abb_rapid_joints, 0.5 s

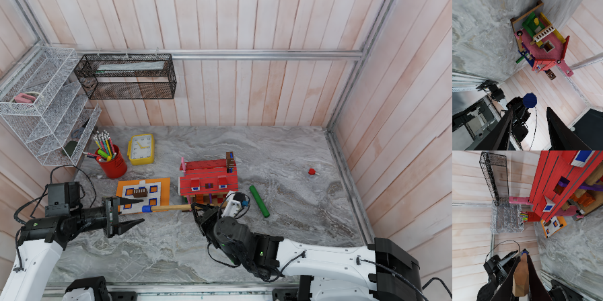R joints 72 67 37 15 30 95, 197 16 238, 75 62 -23, -15 -18 -97, 9. L joints 7 49 43 -51 59 -87, 196 182 224, 38 -82 -42, 80 7 59, 52. Camera -124 -62 877, 64 -1 -77, -1 -100 0
T_ROB_R: MoveAbsJ [72.3,67.2,37.2,14.6,30.2,94.8], vmax, fine, tool0;
T_ROB_R: g_MoveTo 9.3;
T_ROB_L: MoveAbsJ [7.3,48.6,42.6,-50.8,59.3,-87.4], vmax, fine, tool0;
T_ROB_L: g_MoveTo 51.6;

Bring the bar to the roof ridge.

T_ROB_R: g_MoveTo 0.0;
T_ROB_L: MoveAbsJ [2.3,48.2,39.6,-40.3,56.5,-96.1], vmax, fine, tool0;
T_ROB_L: g_MoveTo 52.3;
